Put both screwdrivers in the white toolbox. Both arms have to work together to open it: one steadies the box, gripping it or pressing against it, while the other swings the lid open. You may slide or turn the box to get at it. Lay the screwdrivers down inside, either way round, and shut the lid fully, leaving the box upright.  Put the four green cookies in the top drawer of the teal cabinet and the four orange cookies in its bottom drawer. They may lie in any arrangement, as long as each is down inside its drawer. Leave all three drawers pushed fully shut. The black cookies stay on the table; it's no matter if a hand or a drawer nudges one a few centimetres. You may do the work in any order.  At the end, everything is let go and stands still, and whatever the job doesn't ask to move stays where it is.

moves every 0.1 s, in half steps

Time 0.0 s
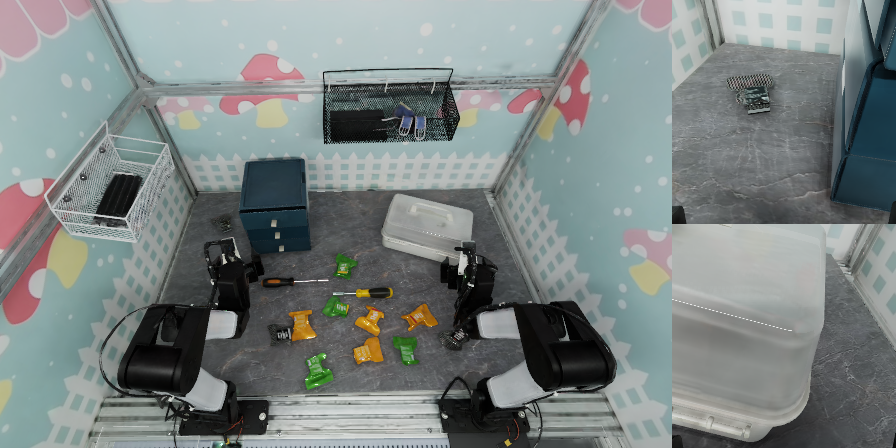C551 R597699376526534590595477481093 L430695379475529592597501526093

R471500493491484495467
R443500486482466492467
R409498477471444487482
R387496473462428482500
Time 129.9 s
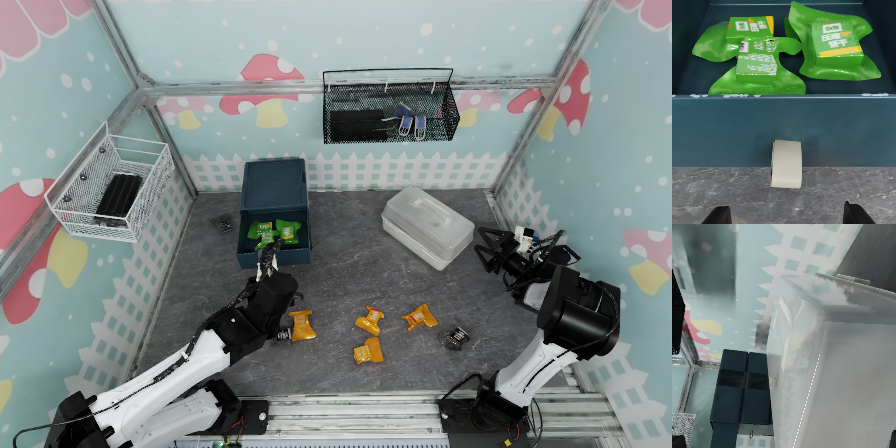C551 R604685385443509581521598503090 L463675352493548588600500508051

hold
hold
hold
hold
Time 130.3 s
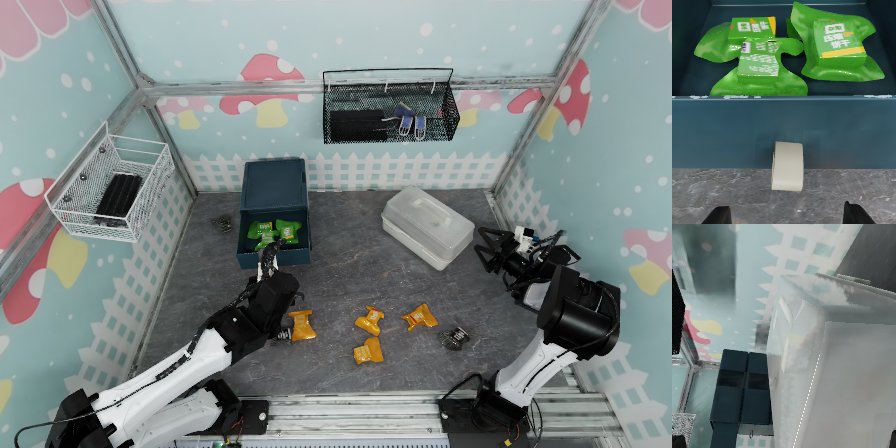C551 R604685385443509581521598503090 L463675352492547588600501509051

hold
L499500525498500499493
L496500551498500499493
L498496581
L503484597501506496500
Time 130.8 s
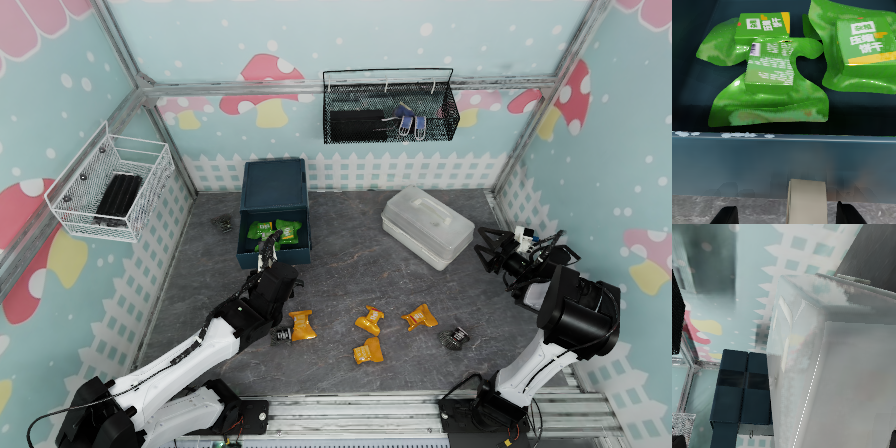C551 R604685385443509581521598503090 L461678359487550585599504513045

L510474616502510494500
L510470629502512492500
L509470637504512493500
L509470637504512493500
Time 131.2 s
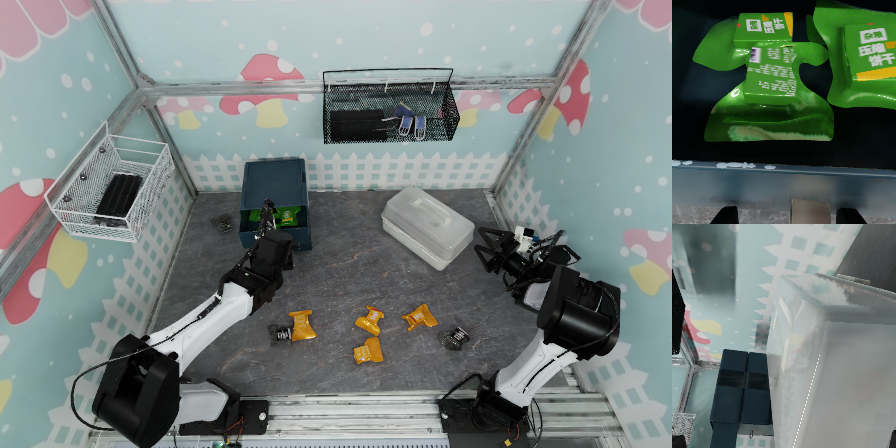C551 R604685385443509581521598503090 L459678376486553583599504514045

L511470619506514494500
L512470600508514494500
L511472577508512494500
L509476566508510496500
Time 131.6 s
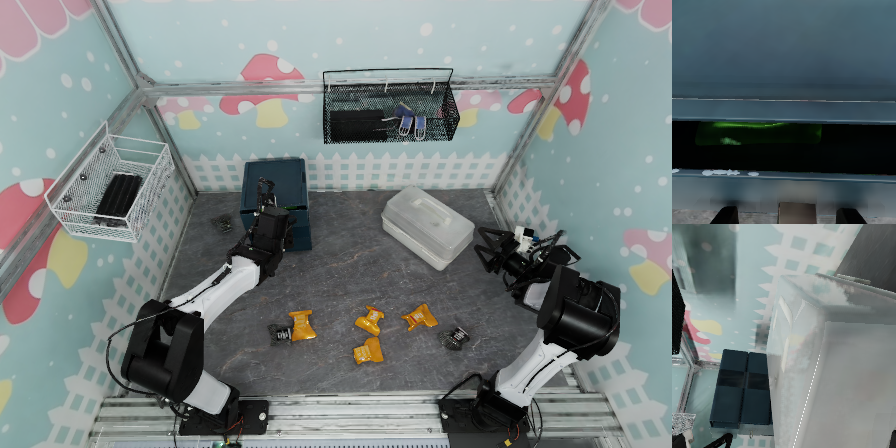C551 R604685385443509581521598503090 L459677392489554584599502512045

L509478545506508495500
L507480530505508497500
L507482517505506497500
L506482514505506497500
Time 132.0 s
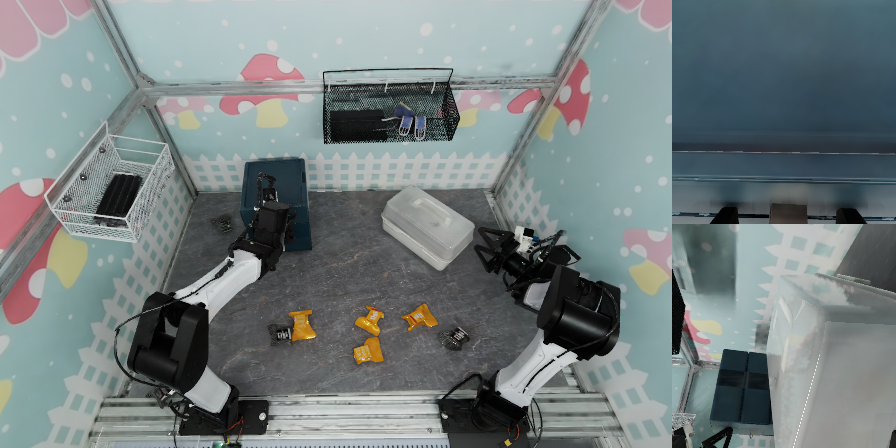C551 R604685385443509581521598503090 L459677395490554584599502510045

L504482514505504497500
L504482514505504497500
L504482514505504497500
L501484511505502497500
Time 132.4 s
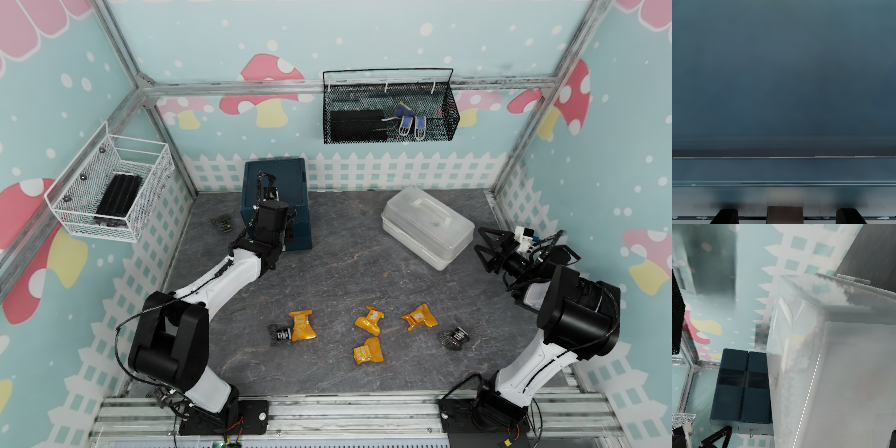C551 R604685385443509581521598503090 L460676396492554584600502509045

L500486508
L500490506
L501490504
L501492504
L501492504
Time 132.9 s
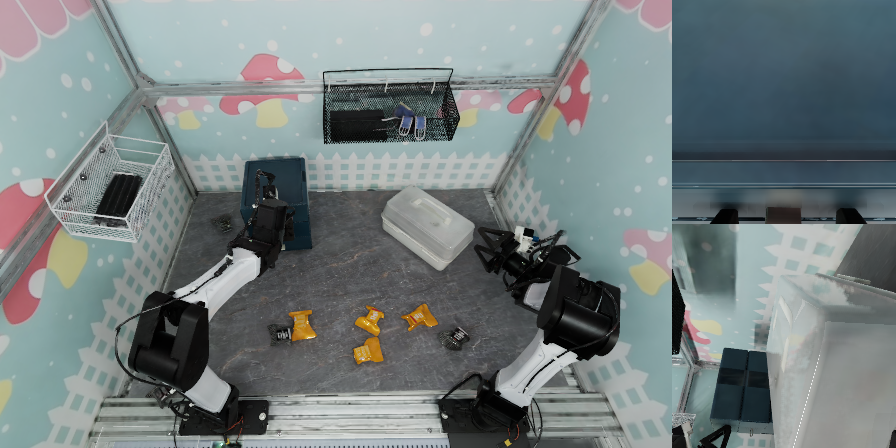C551 R604685385443509581521598503090 L460676397492553584600501508045

L501494503
L499494502
hold
hold
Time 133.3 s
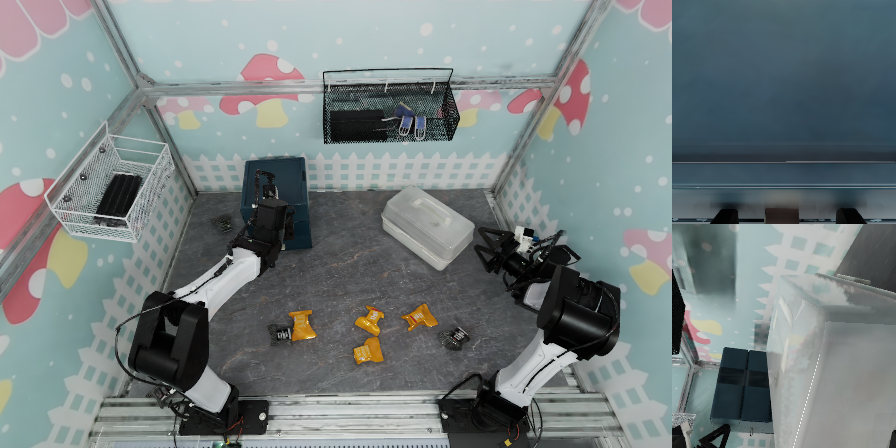C551 R604685385443509581521598503090 L460675397493552585600501508045

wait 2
L503490471
L506480441
L508488423502500501500
L505510409499500502500
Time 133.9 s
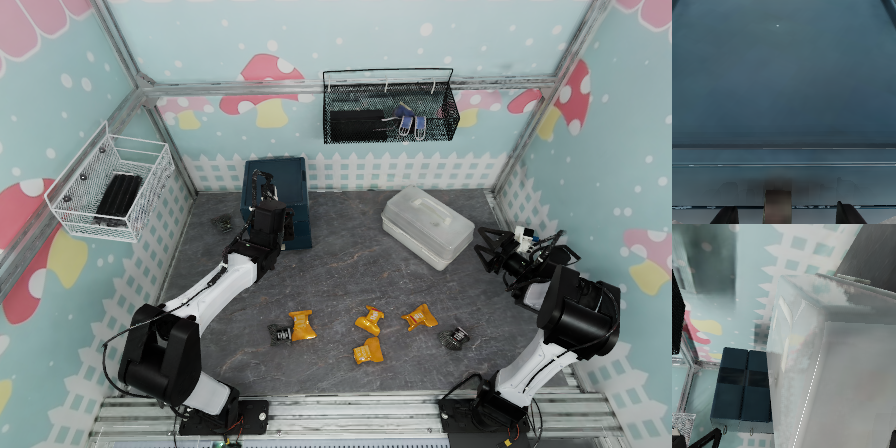C551 R604685385443509581521598503090 L461669392494547588600499507045

L499562424497498503500
L495600442496496505500
L494628454499494504500
L497628461506496502500
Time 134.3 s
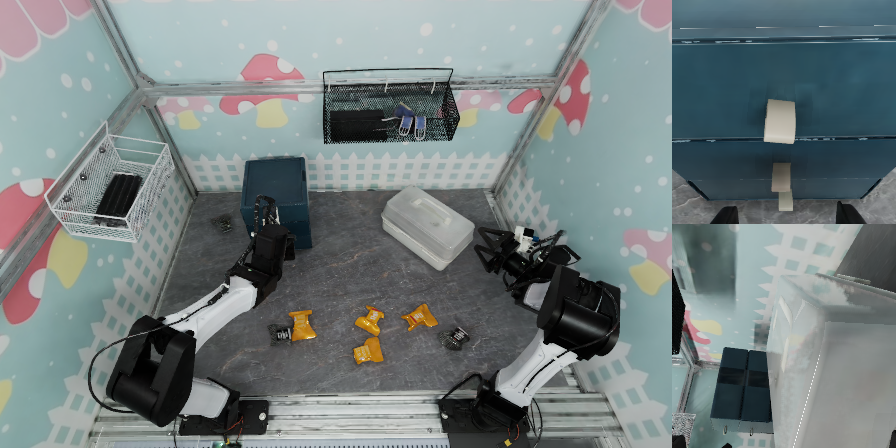C551 R604685385443509581521598503090 L461678385494545589600501507045

L499618470510496501500
L499612477512496502500
L500586479512498502500
L500566481513498500500
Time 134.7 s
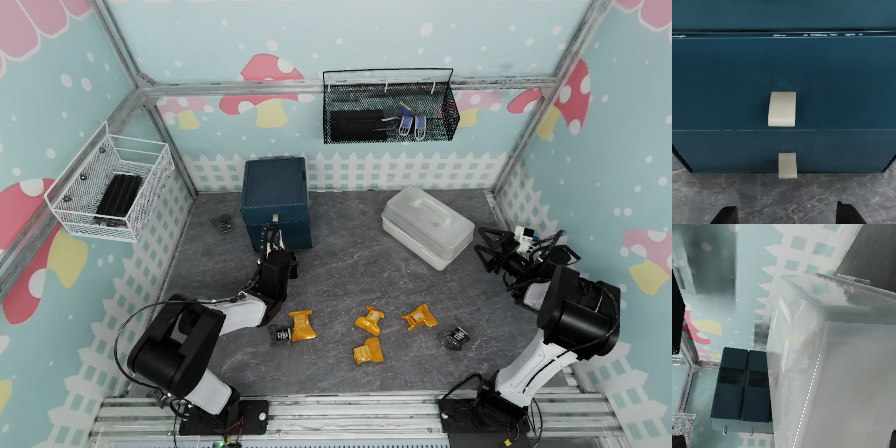C551 R604685385443509581521598503090 L461697382492540591600500508045

L499538483508498500500
L499524483
L498522480
L496530478492500506500
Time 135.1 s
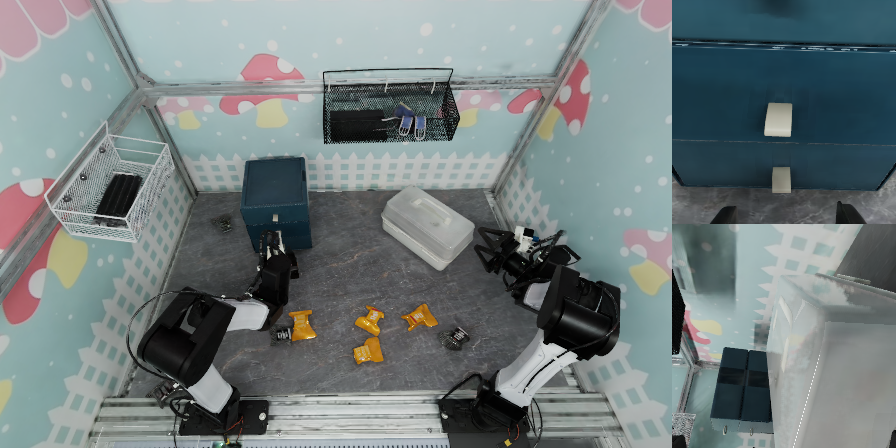C551 R604685385443509581521598503090 L462695384492532594600497509045

L495540475487500507500
L494544473485500508500
L493542475485500508500
L495532482487500507500
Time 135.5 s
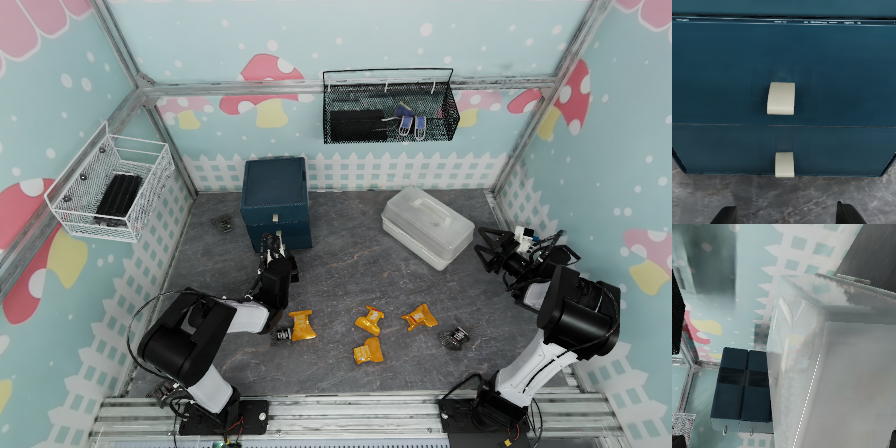C551 R604685385443509581521598503090 L462698382492534594600498509045

L497522489490500505500
L497514495495500503500
L499508497
L499504497
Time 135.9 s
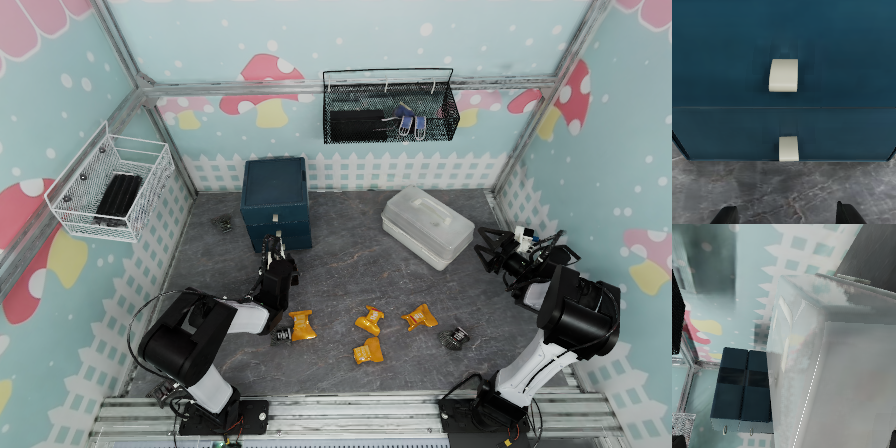C551 R604685385443509581521598503090 L461700380491537592600501509045

hold
hold
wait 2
L499514525
L498532547
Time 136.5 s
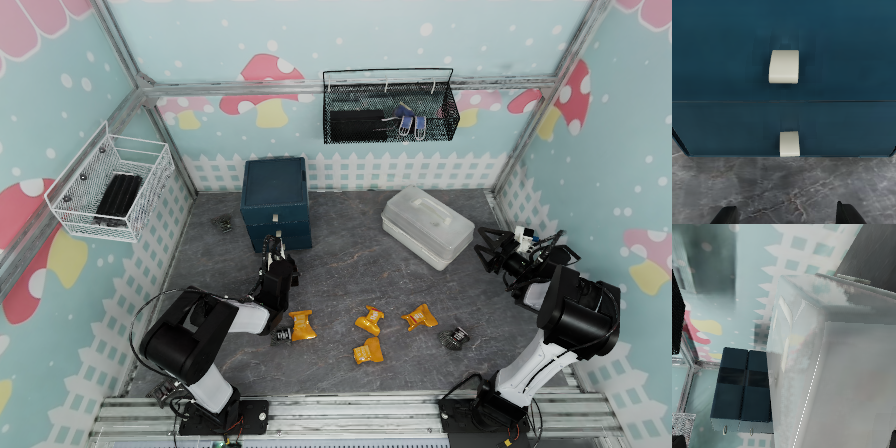C551 R604685385443509581521598503090 L461703380491539592600502509045

L499540569
L502526587508500496500
L507500590513502492500
L508490587515504492500
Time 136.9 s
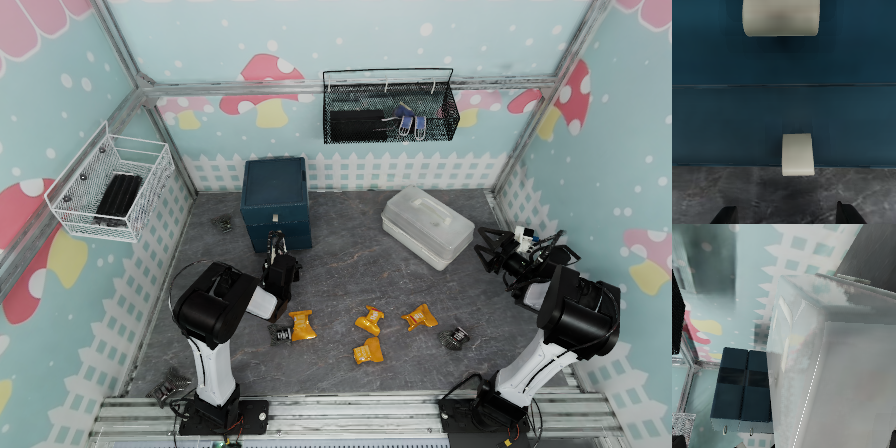C551 R604685385443509581521598503090 L460713390488542590599504511045

L507482559513504493500
L508480536512504495500
L509478519510504495500
L509478518510504495500
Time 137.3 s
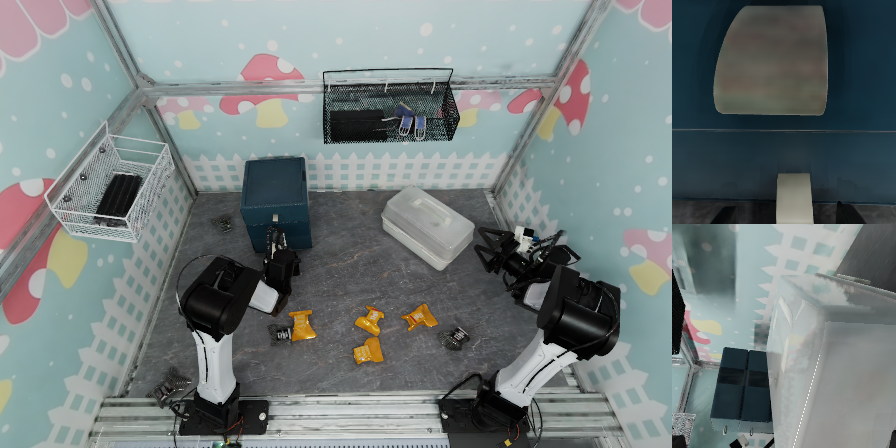C551 R604685385443509581521598503090 L459713394489540591599503511045

L507480517508504496500
L507482517508504496500
L506484514505504497500
L503488511
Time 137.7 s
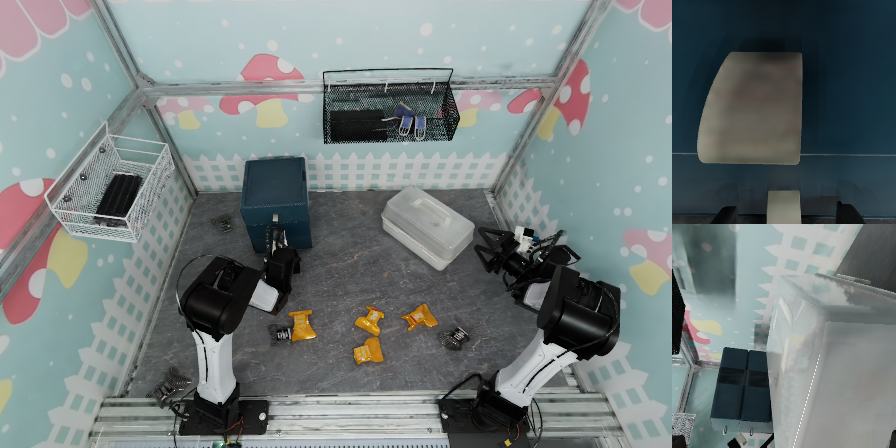C551 R604685385443509581521598503090 L460711396491538592600501510045

L500494506
hold
hold
L500500500500498500465
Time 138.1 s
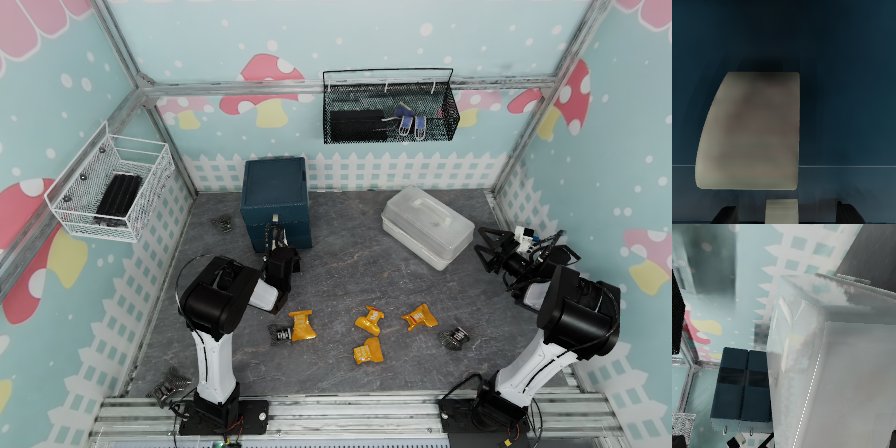C551 R604685385443509581521598503090 L461711396491538592600501509036

L500500500500498500465
L498500499500498500482
L501500498500500500495
L503500499501500498495
L503500499500500500495
L503500499500500500505
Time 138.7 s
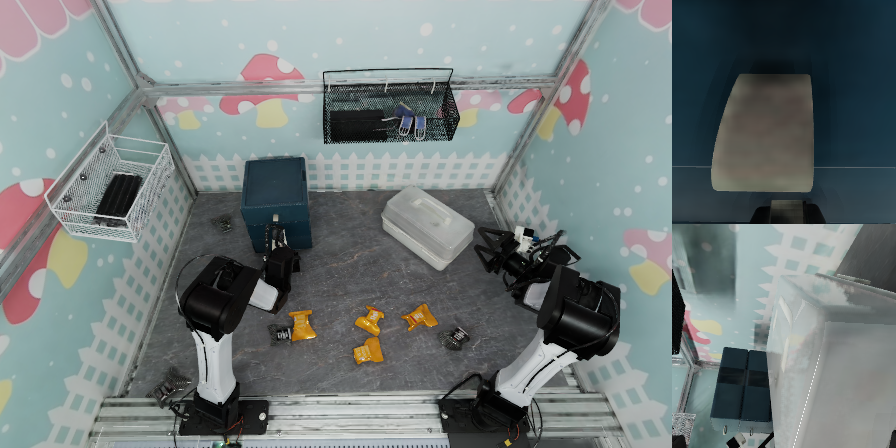C551 R604685385443509581521598503090 L460711397491538592600501510015

hold
L503502471
L505502445
L504502413498500499500
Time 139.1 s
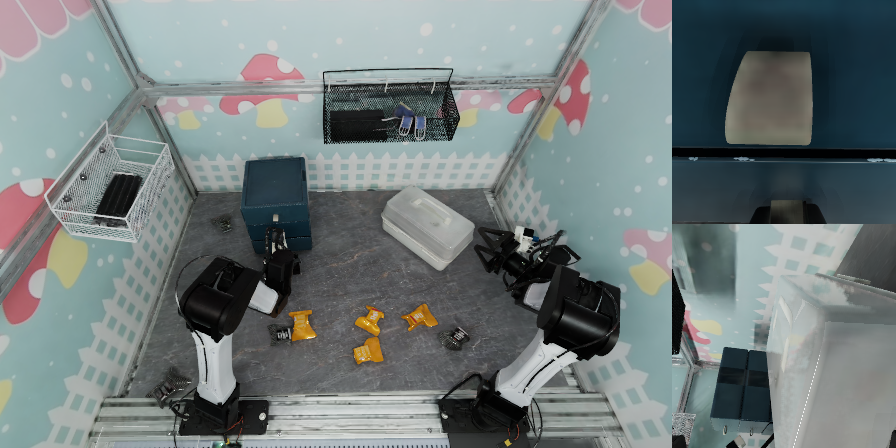C551 R604685385443509581521598503090 L461711393491537592600501510015

L506502393
L509504385494500500500
L509504385494498500500
L509504383492498500500
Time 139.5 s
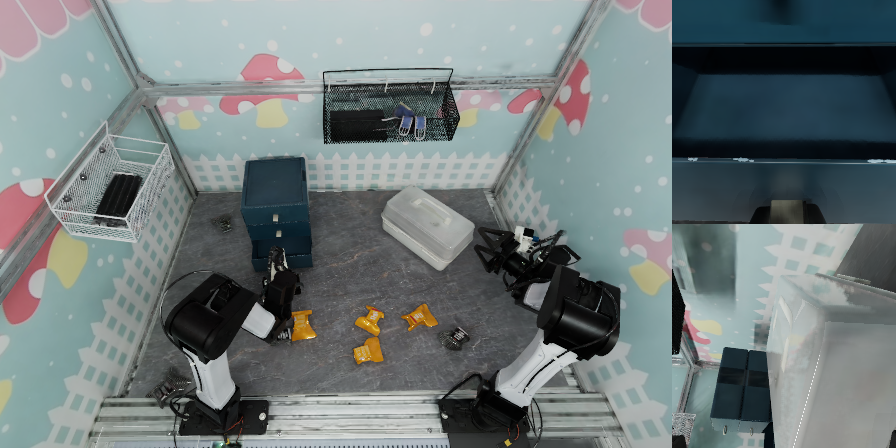C551 R604685385443509581521598503090 L462710376490538592599501510015

L508504383492498500500
L506504395492500500500
L504504407494500500500
L502502442
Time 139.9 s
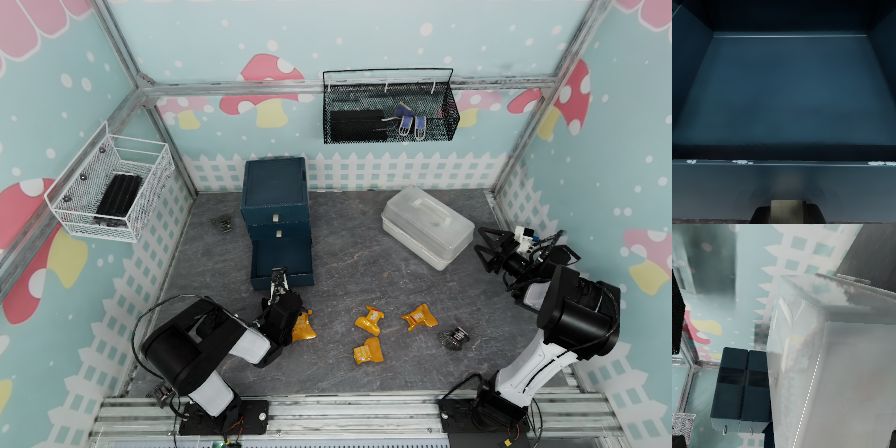C551 R604685385443509581521598503090 L463710361490541591599501510015

L499502468
L498502487
L499502489
L499502489
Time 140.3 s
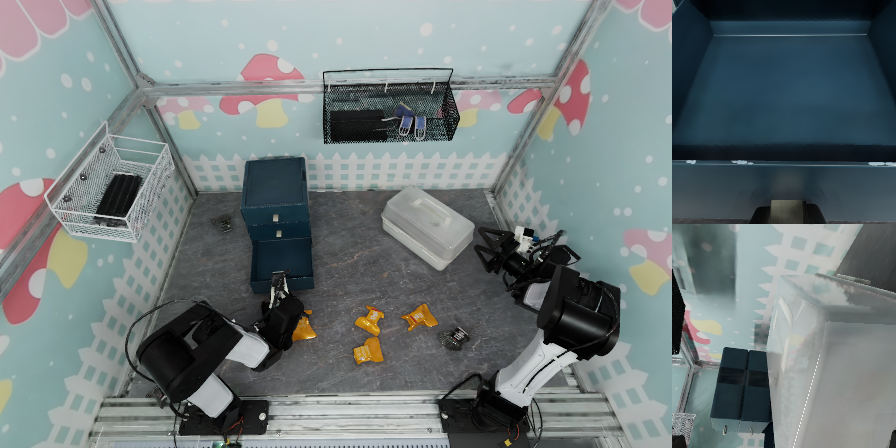C551 R604685385443509581521598503090 L464710359490541591599501510015

L499502489
L499502489
L500502492
L499502496
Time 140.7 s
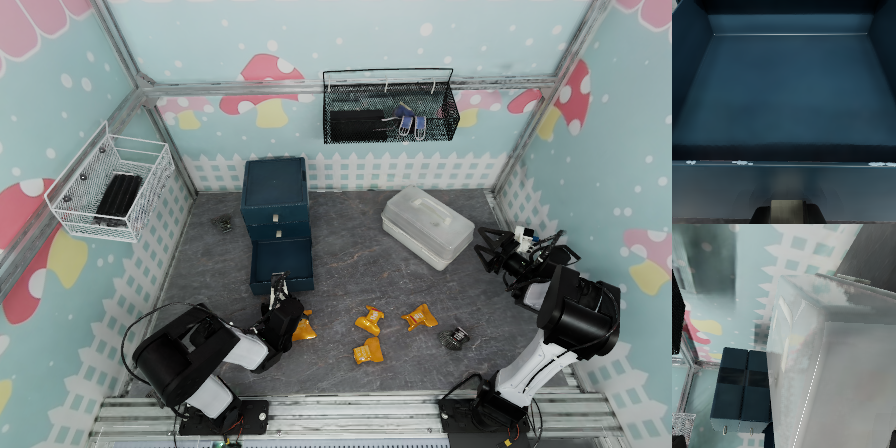C551 R604685385443509581521598503090 L463710358490542590599501510015

hold
hold
hold
L500502500500500500536
L500502500500500500536
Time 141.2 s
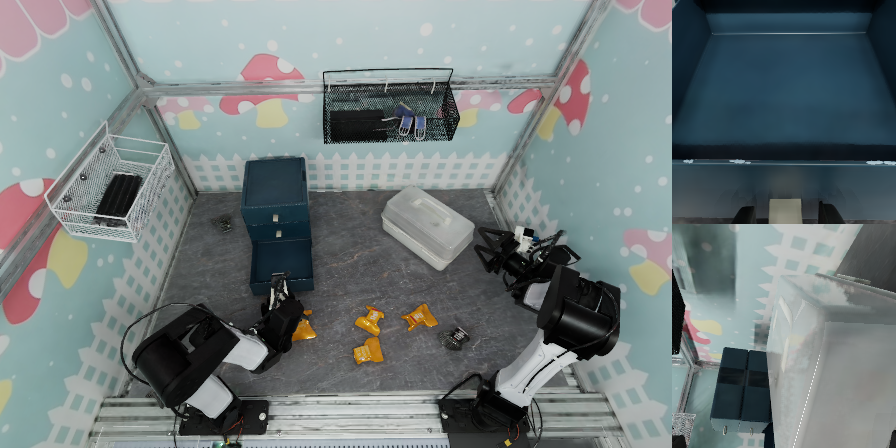C551 R604685385443509581521598503090 L464711358491542590600501509039

L500500500500500500522
hold
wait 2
L498486485
L501470471
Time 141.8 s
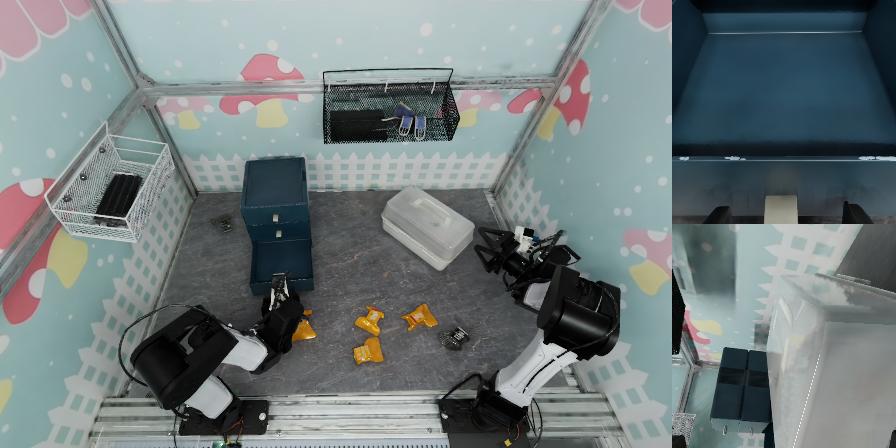C551 R604685385443509581521598503090 L465709357493542591600500508051

L506464456495512509500
L504470449487520521500
L503496451475538538500
L508518454465552552500
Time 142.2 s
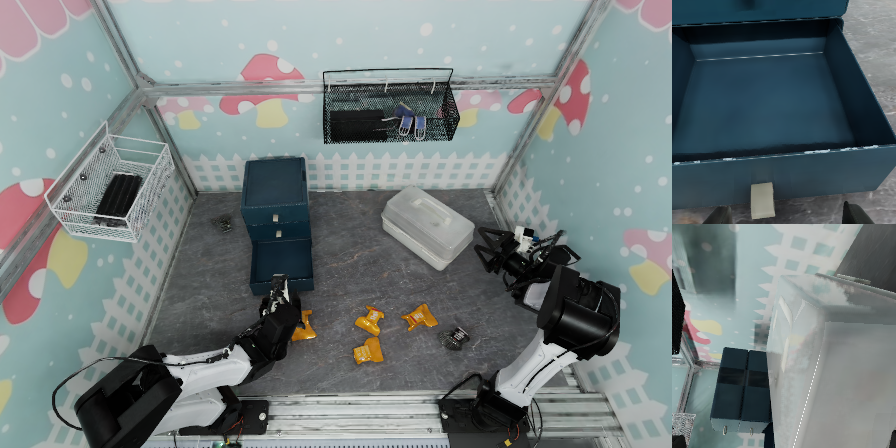C551 R604685385443509581521598503090 L467700352501540592600500499051

L516530457457570562500
L524530457456580566500
L532518458456592566500
L538514453454600567500
